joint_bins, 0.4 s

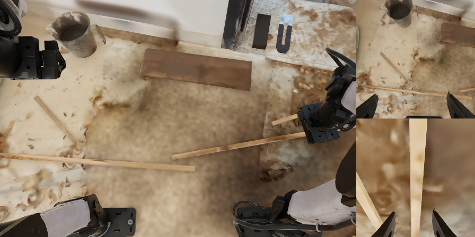R joints -26 95 50 -45 0 55, 237 -342 8, 2 0 -100, -99 -16 -2, 47. L joints 13 77 100 -85 6 12, 274 277 313, 48 2 -87, 1 -100 -1, 92. Camera -9 -11 704, 39 4 -92, 0 -100 -5

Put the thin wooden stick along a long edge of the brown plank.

128 127 128 128 127 129 116 128 128 128 128 128 128 255
